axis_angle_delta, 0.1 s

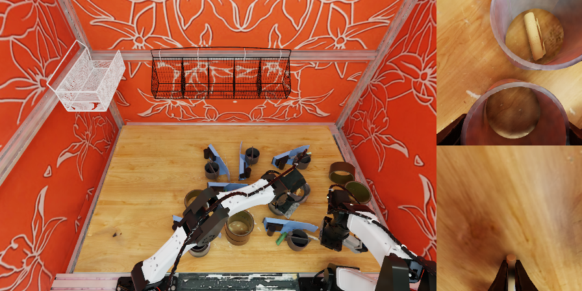R 151 -319 13, 0 0 -100, -92 40 0, 9. L 293 -175 40, 28 -28 -92, -71 -70 0, 91. Camera -126 68 894, 64 0 -77, 0 -100 0

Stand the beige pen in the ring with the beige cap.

right position: 0.0 0.0 0.0; rotation: 0.10 0.88 0.46 0.2; gripper: 0.0
left position: 0.1 -0.1 0.1; rotation: -0.99 -0.17 -0.01 0.2; gripper: 9.3
